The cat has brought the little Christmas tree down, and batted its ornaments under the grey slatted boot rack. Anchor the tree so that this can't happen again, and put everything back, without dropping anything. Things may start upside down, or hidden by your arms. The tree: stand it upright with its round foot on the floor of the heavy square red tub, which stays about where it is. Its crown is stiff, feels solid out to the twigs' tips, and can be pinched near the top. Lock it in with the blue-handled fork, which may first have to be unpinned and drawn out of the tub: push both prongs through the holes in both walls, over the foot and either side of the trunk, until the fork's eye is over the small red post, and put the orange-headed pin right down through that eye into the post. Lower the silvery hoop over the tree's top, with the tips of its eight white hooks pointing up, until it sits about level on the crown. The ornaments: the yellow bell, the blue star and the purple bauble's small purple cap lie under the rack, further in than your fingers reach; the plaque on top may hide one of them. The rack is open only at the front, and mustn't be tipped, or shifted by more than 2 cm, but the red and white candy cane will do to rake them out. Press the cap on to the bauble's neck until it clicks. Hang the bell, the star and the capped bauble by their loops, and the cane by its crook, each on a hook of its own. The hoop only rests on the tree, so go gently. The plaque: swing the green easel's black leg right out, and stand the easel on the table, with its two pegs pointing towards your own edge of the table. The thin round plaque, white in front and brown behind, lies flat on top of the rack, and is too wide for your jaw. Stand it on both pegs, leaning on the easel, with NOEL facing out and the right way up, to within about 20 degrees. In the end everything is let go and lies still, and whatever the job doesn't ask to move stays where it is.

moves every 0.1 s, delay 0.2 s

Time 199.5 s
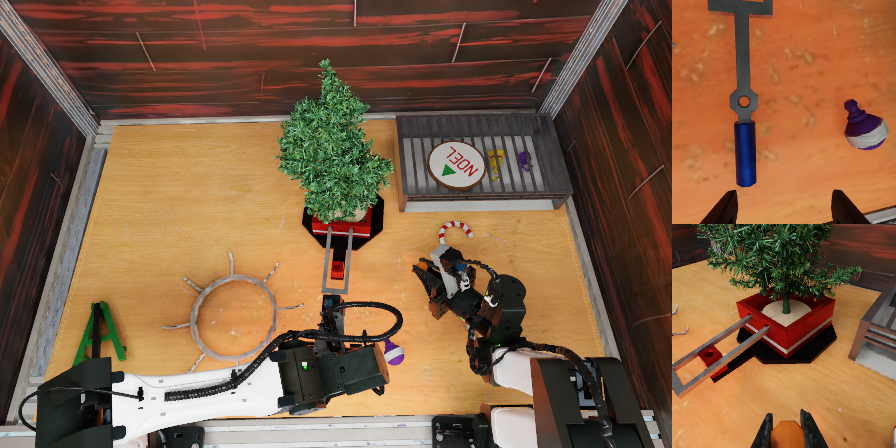C563 R537705333437527573576500565016 L498709291520589540598483489051

L474528495496501517500
L474528495496501517500
L474527495497501518500
L474527495497501518500
L474527495497501518500
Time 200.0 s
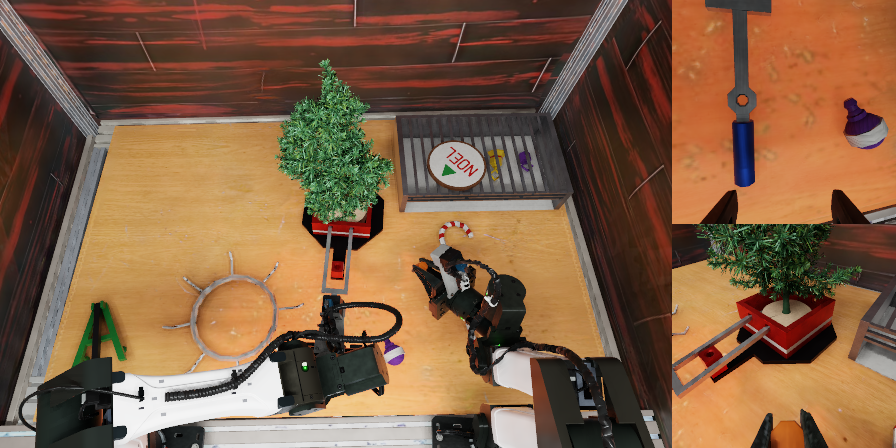C563 R537705333437527573576500565016 L498709290521589540598482489051

L474526496497501518500
L474526496497501518500
L474527496497500518500
L474526496497500518500
L474526496497501518500
L474526496497501517500
L474526496497501517500
L474526496497501517500
L474526496497501518500
L473526496497501518500
L474523496497501517500
L476519496497500515500
L477518496498500514500
L477518496498501514500
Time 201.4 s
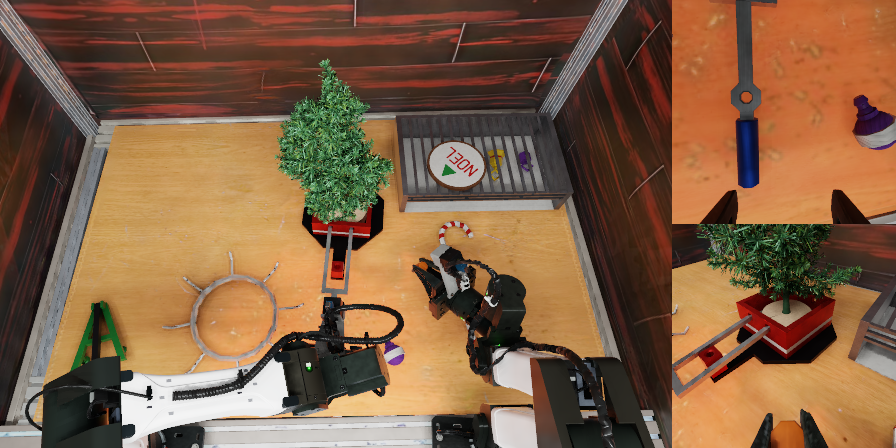C563 R537705333437527573576500565016 L497711290518590539598485489051

L477518497498501514500
L478517497498501514500
L478517497498501514500
L478517497498500513500
L479517497498500513500
L478517497498501514500
L479517497498501514500
L479516497498501513500
L479517497498500513500
L479516497498500513500
L479516497498501513500
L479517497498501514500
L479517497498501514500
L479516497498501513500
L479516497498500513500
L479517497498500513500
L479516497498501513500
L479517497498501514500
L479516497498501514500
L479516497498501513500
L479516497498500513500
L479516497498500513500
L479517497498501513500
L479517497498501514500
L479517497498501514500
L479516497498500513500
L479516497498500513500
L479516497498501513500
L479516497498501513500
L479517497498501514500
L479516497498501513500
L479516497498500513500
L479516497498500513500
L479517497498501513500
L479516497498501513500
L479516497498501514500
L479520498498500513504
L479523499498500513500
L479530502498501513512
L479537504498501514510
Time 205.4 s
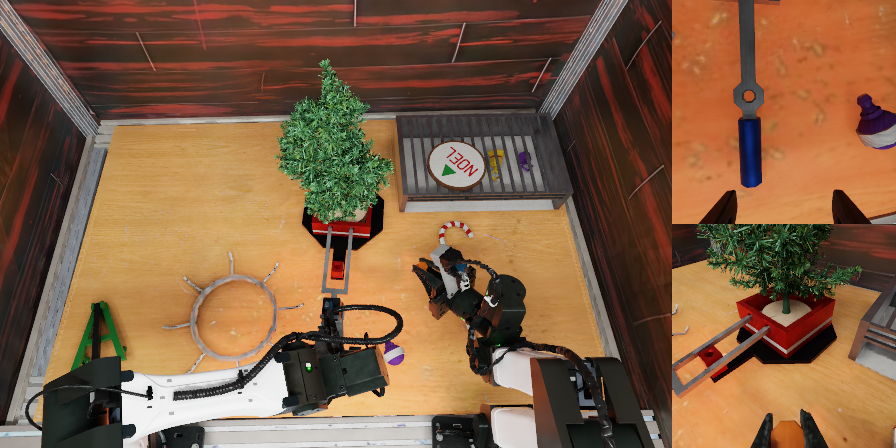C563 R537705333437527573576500565016 L497712290517591539598486489053

L480540505498501513514
L481540507498501513509
L482535506498501512505
L484532505498501511500
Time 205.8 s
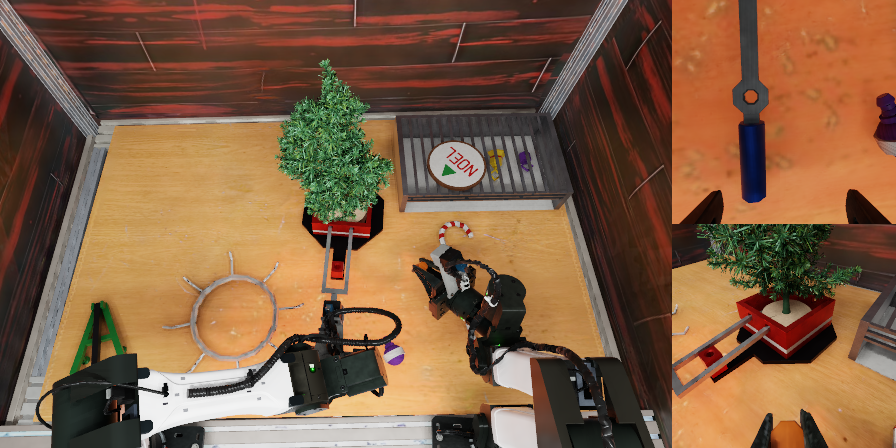C563 R537705333437527573576500565016 L496719291515591539599488489072

L483528503498501511500
L481526502498501511500
L480523501498501511500
L480521500497501512500
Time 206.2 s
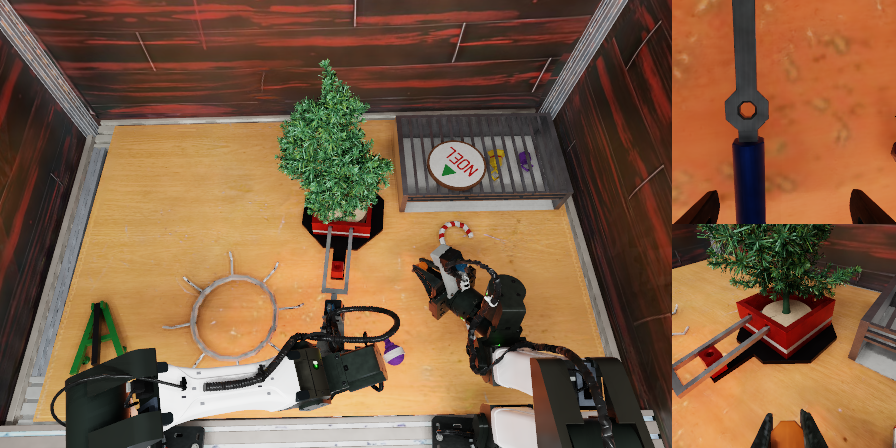C563 R537705333437527573576500565016 L497723293516591539599488488072

L480520499497501512500
L479519499497501512500
L479518498497501512500
L478518498497500513500
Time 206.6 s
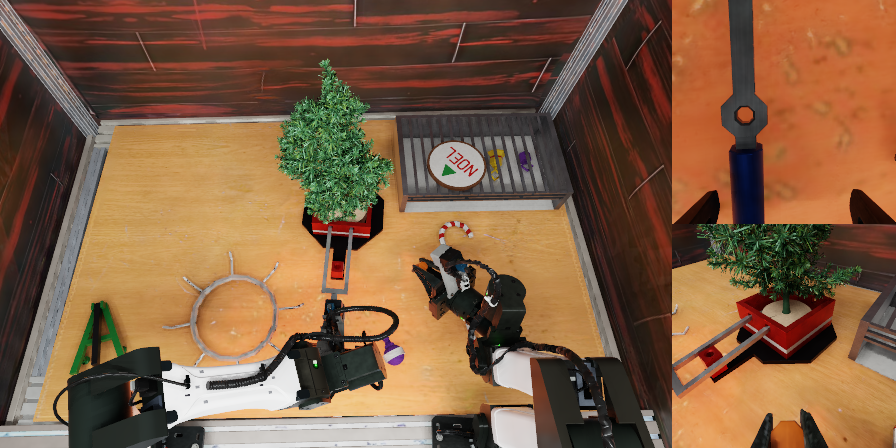C563 R537705333437527573576500565016 L497724293517590539598487488072

L478518498497500513500
L478518498497500513500
L478518498497500513500
L478518498497500513500
L478518498497500513500
L479515498497501512500
